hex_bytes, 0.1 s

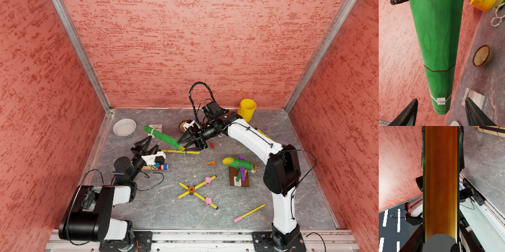R -22 633 416, -88 28 -39, 36 92 -14, 39. L -157 696 472, 46 -3 89, 35 93 -15, 60. Camera 883, 1 77 63, 100 -1 0

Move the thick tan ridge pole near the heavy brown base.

800800800800800800FFF8067FA7FD8008008005AD
